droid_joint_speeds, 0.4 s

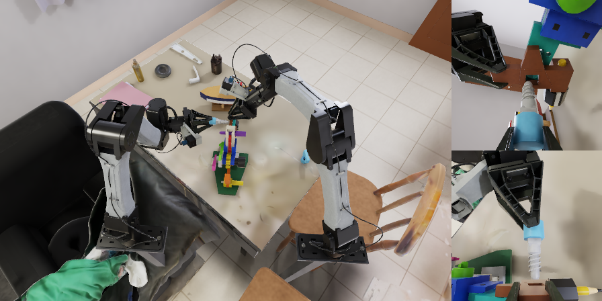R joints 26 128 116 -58 -43 -47, 397 15 146, -9 71 -70, 98 -7 -20, 23. L joints -8 121 49 61 69 86, 393 94 109, 22 -97 -7, -26 1 -97, 24. Camera -189 0 857, 53 3 -85, 5 -100 -1

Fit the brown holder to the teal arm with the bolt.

[0.00, 0.00, 0.01, -0.01, 0.00, 0.00, 1.00, -0.02, 0.02, 0.00, 0.00, -0.02, 0.01, 1.00]
